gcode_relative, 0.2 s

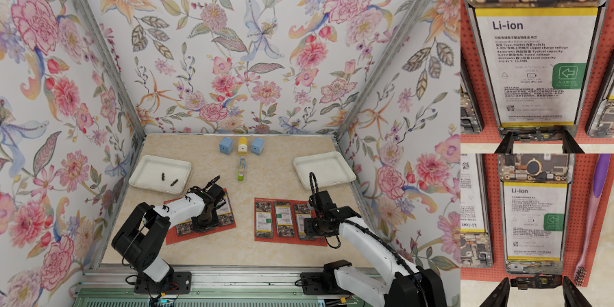R 179 -269 55, 17 0 -98, 1 -100 0, 46. L 203 161 21, -1 0 -100, 28 -96 0, 46. Camera -113 67 913, 63 -1 -78, 0 -100 1

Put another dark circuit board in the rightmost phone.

T1 G91 G1 X-6.5 Y3.1 Z-3.3 A-0.1 B0.2 C-0.4 S39.9
T2 G91 G1 X0.0 Y0.0 Z0.0 A0.0 B0.0 C0.0 S40.0
